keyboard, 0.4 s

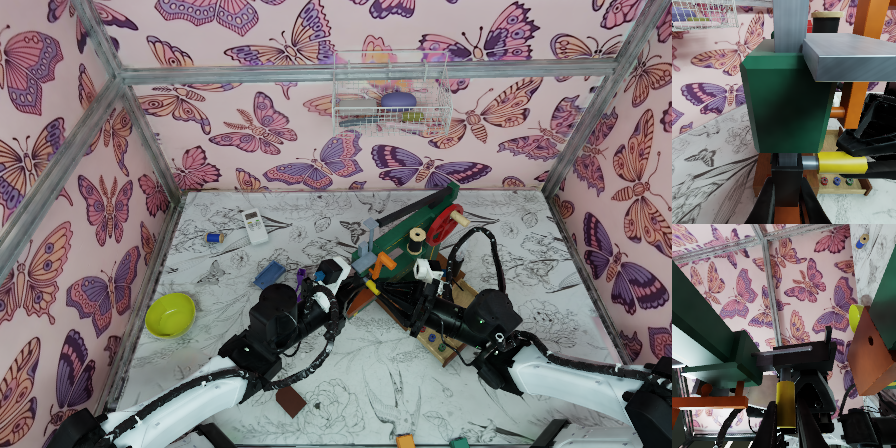R 74 623 358, -91 -9 41, -16 98 -13, 13. L 26 639 379, 76 14 63, 64 0 -77, 17. Camera 880, -1 77 64, 100 2 0

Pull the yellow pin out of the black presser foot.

R> d18 r1 s22 x11 L> x10
